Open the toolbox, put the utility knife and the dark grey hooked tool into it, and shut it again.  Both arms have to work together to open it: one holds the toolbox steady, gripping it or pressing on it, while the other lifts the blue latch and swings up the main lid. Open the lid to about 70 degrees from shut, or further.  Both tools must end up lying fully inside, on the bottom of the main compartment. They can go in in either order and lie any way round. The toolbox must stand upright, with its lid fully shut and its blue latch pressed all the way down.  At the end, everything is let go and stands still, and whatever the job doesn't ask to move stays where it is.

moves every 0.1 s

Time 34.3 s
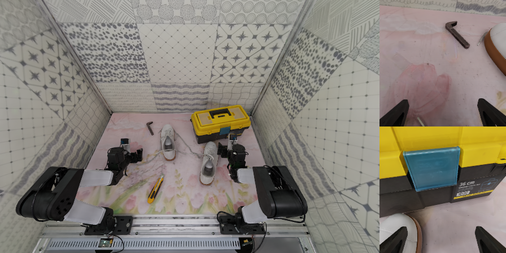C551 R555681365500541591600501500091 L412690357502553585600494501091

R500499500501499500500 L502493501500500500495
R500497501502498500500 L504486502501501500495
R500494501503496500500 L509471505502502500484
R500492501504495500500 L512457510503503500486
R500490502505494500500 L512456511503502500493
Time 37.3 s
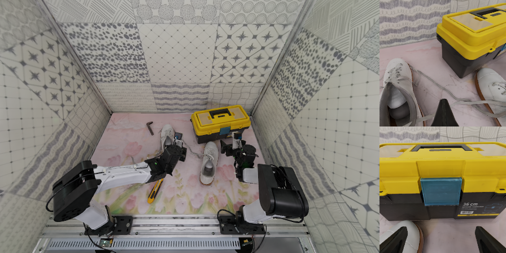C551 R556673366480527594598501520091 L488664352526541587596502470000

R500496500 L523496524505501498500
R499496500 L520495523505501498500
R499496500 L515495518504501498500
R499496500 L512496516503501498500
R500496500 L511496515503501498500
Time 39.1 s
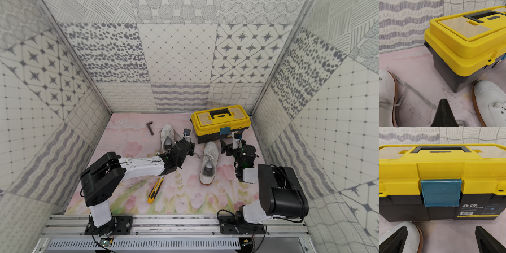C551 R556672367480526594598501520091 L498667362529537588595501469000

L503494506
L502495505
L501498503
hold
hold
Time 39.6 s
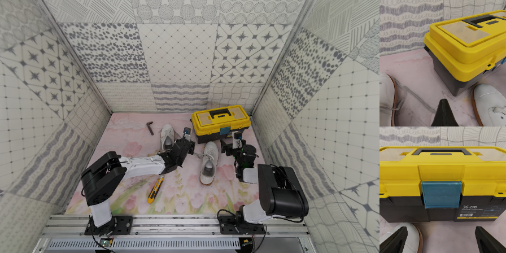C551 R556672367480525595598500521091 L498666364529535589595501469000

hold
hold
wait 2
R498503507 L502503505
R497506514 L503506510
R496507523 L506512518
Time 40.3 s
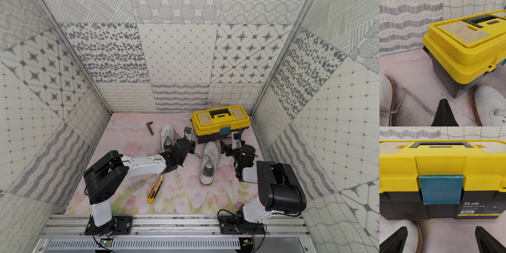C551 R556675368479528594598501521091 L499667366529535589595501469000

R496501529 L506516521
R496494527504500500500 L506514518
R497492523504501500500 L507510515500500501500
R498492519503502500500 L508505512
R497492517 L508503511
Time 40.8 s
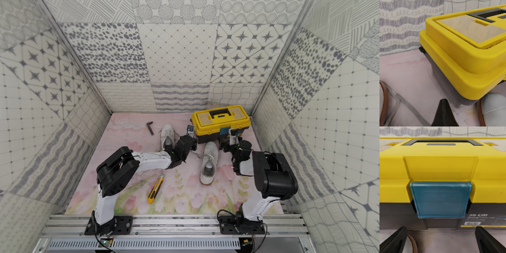C551 R554677376478527594597500523091 L502672373528535589595501469000

R498493513 L504504507
R499494511 L503505506
R499496511 L504503505
R499495512 L506503506
R499496510 L504504504
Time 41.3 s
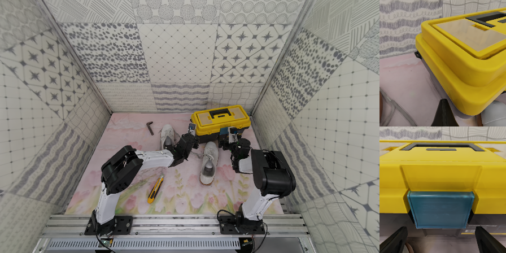C551 R554676378478526594597499523091 L505672376529534590595500469000

R499496508 L503506503
R499498506 L503506503
R499498506 L502506502
R500498505 L502506500
R500497505 L502505498
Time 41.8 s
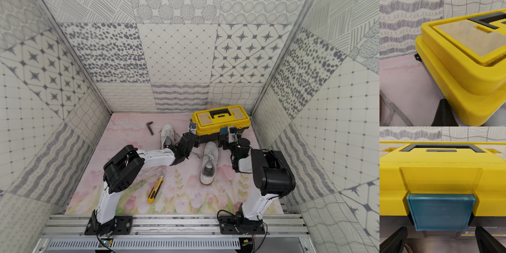C551 R554676379478526594597499523091 L505672378527534590596501471000

R500497505 L502505497
R500497505 L502505497
R500497505 L502505497
R500497505 L502505497
R500497505 L502505497
R500497505 L501505497
R499498504 L501505498
R499500502 L500504499
R500502501 L500502499
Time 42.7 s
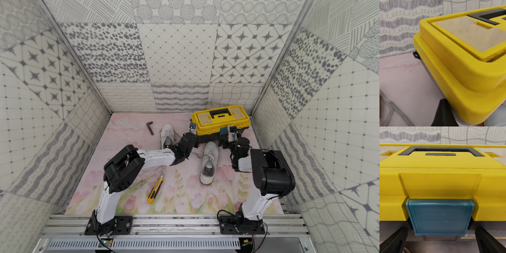C551 R554675380479525595598499522091 L505673378528535589595502470000

hold
hold
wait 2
R499501501499500501492 L502500500
R499501501499500500492 L504500501
R499500501499500500484 L504500501
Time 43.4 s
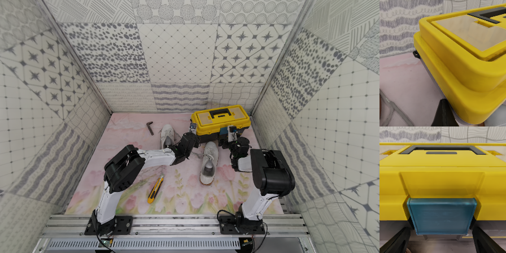C551 R553675380479526594598500522081 L506674378527536589595502470000

R500500500500500500484 L504500500
R500499500500500500484 L503500499
R500499500500500500484 L503499499
R501498495495500499484 L503499499
R502498491489500498484 L503499499
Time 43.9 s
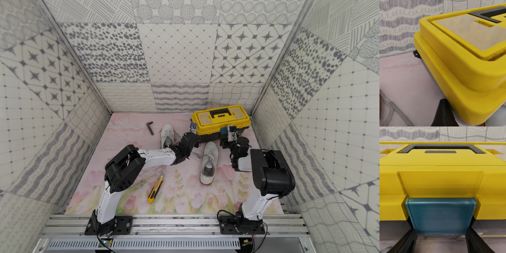C551 R554675380480528594598500521065 L506674378526536589596502471000

R503497486481499496492 L503499498
R503497483476499495492 L503499498
R503496482473499495492 L503499498
R504496481472500495490 L503499499
R503495481472500495490 L503499499
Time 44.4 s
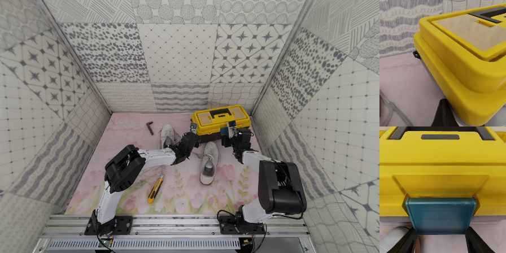C551 R555674377483558580598499521065 L506674378527536589595502470000

R503495481472500495490 L502499499
R502494481473500495490 L502499499
R502494481474500495490 L502499498
R502498483479500496490 L502499498
R502504485483500497490 L502499499
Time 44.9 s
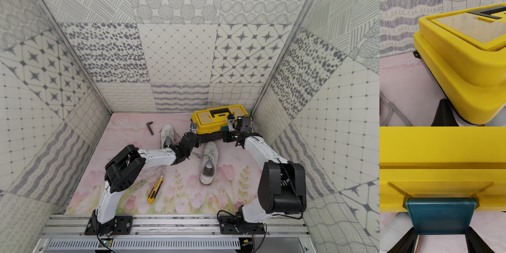C551 R555670375488577563598498521065 L506674378527536589595502470000

R501507487490500499517 L502500499
R501508488496499500517 L502499499
R500510489504499502511 L501500499
R501513489511499503500 L501499499
R501512490519499505500 L502500499
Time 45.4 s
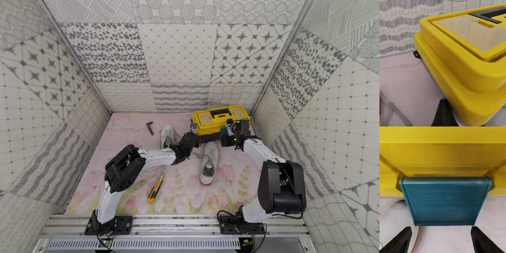C551 R556678369488580559598499521080 L506674378527536589595502470000

R500502497527499506500 L502500498
R500492507533499507492 L502500498
R498486514536498507492 L502500498
R497480518536498507484 L502500498
R497479519535497506484 L501500499
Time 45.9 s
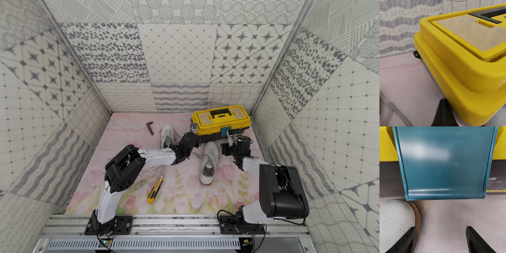C551 R556685367485559579598500519063 L506674378527536589595502470000

R497480516526497505484 L502500499
R498480513522497504484 L502500499
R498479513521498503484 L501500499
R497485510517498503484 L501499499
R497492508513498503484 L501499499
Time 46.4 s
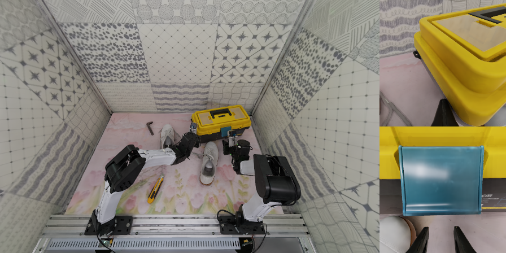C551 R556684372483542589598499519032 L506674378527536589595502470000

R497489506510498502484
R497488503508498502486 L501499499
R498490500506498501492 L502499499
R498492499505498501500 L501499499
R498495498503498501500
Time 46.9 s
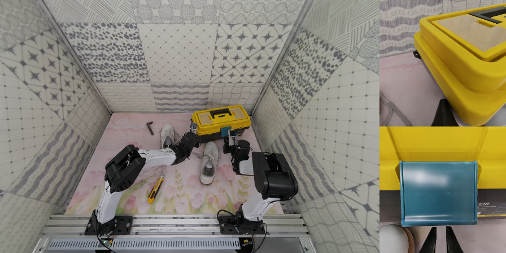C551 R556682374483536592598499519015 L506674378527536589595502470000

R498497497502497501500 L501499499
R498498496502497501500
R498498496502497501500
R497498496
R497499496 L501499499
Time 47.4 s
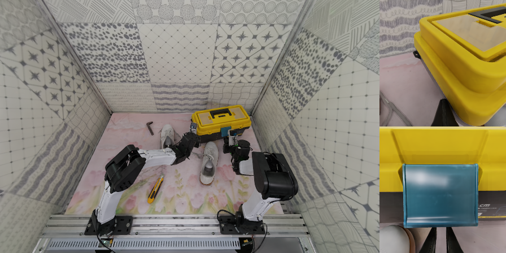C551 R555681374482535592598499520015 L506674378527536589595502470000

R498499496
R498499496
R498500496
R498500496
R498500496
R498499496
R498499496
R498499496
R498499496
R498499496
R498499496
R498499496
R498500496
R499500497
hold
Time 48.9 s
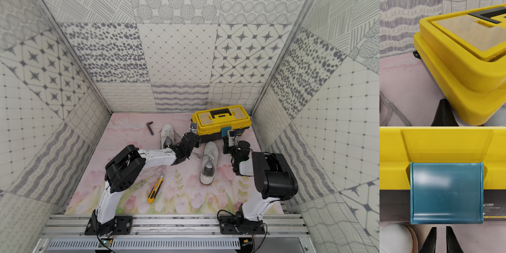C551 R555681374480534592598500522015 L506674378527536589595502470000

hold
hold
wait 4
R502500509
R502501518 L499500499
R501501526
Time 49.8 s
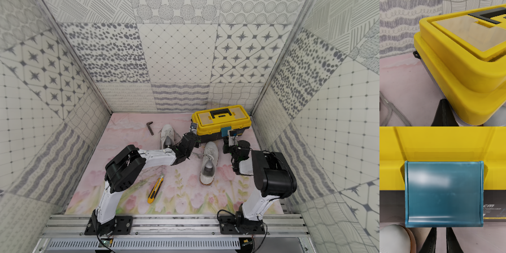C551 R555682376480534592598500522015 L506674378527535589595502470000

R498499528
R498495517 L499500500
R499493506 L499500500
R500484497
R501473492501501500500 L500500500
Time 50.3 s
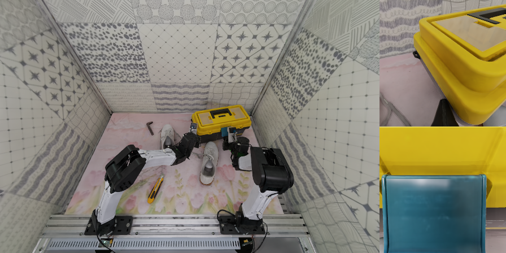C551 R555680379480535592598500522015 L506674378528535589595502470000

R502461490504501500500
R501457490505501500500
R500452499505500500500
R499454503503500501500
R499465506
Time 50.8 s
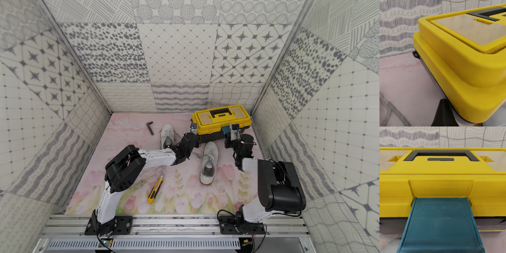C551 R555669377480532593598500521015 L507674378528535589595502470000

R498456512504500501500
R497448516506500501500
R497440518507500501500 L499500501
R496435522508500501500 L498500502
R494435523508500501500 L498500503
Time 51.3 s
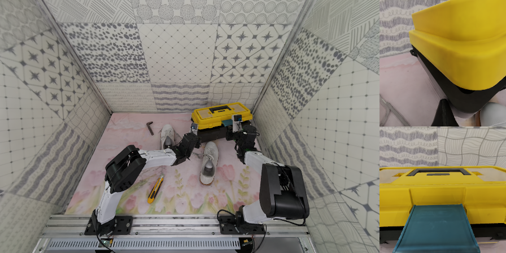C551 R555655383480530593598500521015 L507674377528536589595502469000

R493444520507500501500 L498501503
R493448521506501501500 L498500503
R493451524505501501500 L498501503
R493459521504501500500 L498500503
R493463524504501500500 L499501503
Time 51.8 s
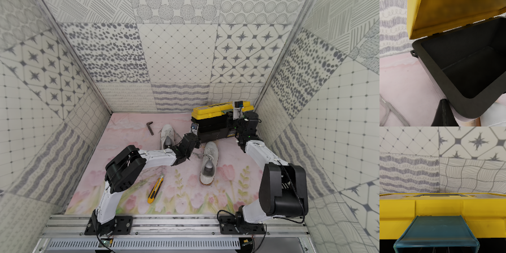C551 R553639392478523595597500523015 L507674377528536589595502469000

R493469525503502501500 L499501503
R493469530503502501500 L499501504
R493468531504502501500 L499502504
R493471531504502501500 L500502504
R494474530503502501500 L500502504
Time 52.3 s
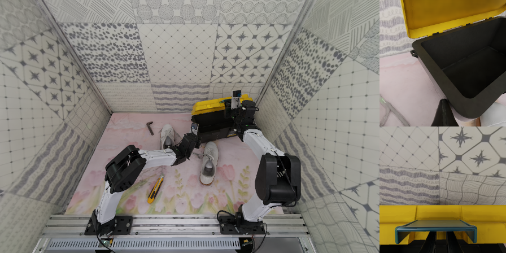C551 R550630403478519595597499523015 L507674377528536589595502469000

R494476530503502501500 L500502504
R494479528503502501500 L500502504
R494483526502502501500 L500502504
R494487524 L500503503
R494489521501502501500 L500503502
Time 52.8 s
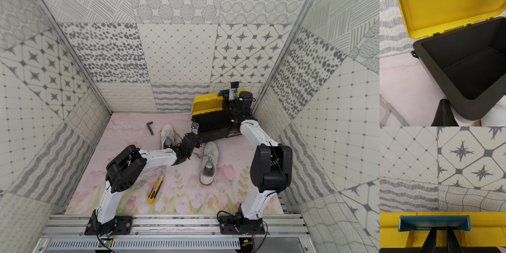C551 R548624415477515596597499523015 L507674378527536589595502470000

R494491519 L500503501
R495494517
R495495516501502501500
R496496513
R496497511
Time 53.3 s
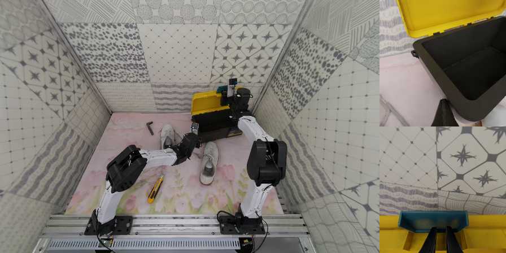C551 R547624420477514596597499523015 L507674378527536589595502470000

R497495508
R497494505
R497495503
R497496503
R499493497 L496498498
R500492491 L492497495
R502488480 L485494489
